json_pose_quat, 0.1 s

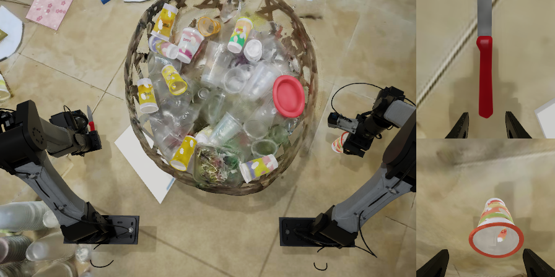R 291 -479 122, -10 0 -100, 86 -50 -8, 87. L 298 433 39, 27 6 -96, 27 -96 1, 44. Camera 47 -2 1085, 25 1 -97, 1 -100 -1
{"right": {"position": [0.291, -0.479, 0.122], "rotation": [0.022, -0.866, -0.498, 0.043], "gripper": 0.087}, "left": {"position": [0.298, 0.433, 0.039], "rotation": [0.014, -0.981, -0.138, -0.137], "gripper": 0.044}}

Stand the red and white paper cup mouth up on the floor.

{"right": {"position": [0.305, -0.487, 0.184], "rotation": [-0.005, -0.867, -0.497, 0.023], "gripper": 0.088}, "left": {"position": [0.305, 0.437, 0.096], "rotation": [0.021, -0.978, -0.136, -0.153], "gripper": 0.045}}
